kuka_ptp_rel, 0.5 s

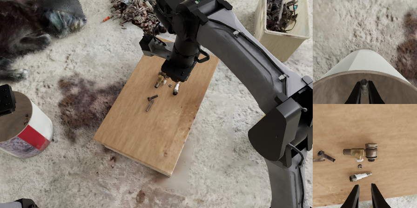R joints 34 126 129 -84 0 -27, 375 -54 173, 11 9 -99, 87 -48 5, 20. L joints 19 86 65 -53 1 0, 298 420 124, 25 9 -96, 33 -94 0, 13. Camera 2 -3 723, 46 1 -89, 0 -100 -1

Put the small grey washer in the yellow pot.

R: PTP_REL {A1 0.00, A2 0.29, A3 0.55, A4 -0.50, A5 -0.18, A6 -0.17}
R: GRIP(19.3)
L: PTP_REL {A1 0.05, A2 0.04, A3 0.00, A4 -0.01, A5 0.25, A6 0.08}
L: GRIP(7.6)
